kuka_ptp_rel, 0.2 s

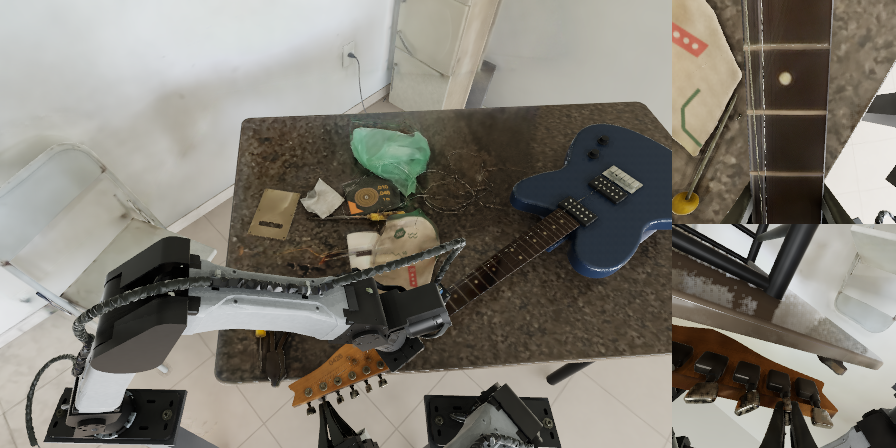R joints 124 148 62 -88 80 -34, 15 -38 20, 92 40 -2, -36 80 -47, 7. L joints -78 122 91 -37 -10 -21, 127 -163 55, 24 -32 -92, -82 -57 -2, 40. Camera -122 -57 737, 59 1 -81, 2 -100 0

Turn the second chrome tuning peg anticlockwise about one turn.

R: PTP_REL {A1 0.04, A2 -0.32, A3 -0.23, A4 1.00, A5 0.07, A6 -21.17}
R: GRIP(0.7)
L: GRIP(33.8)
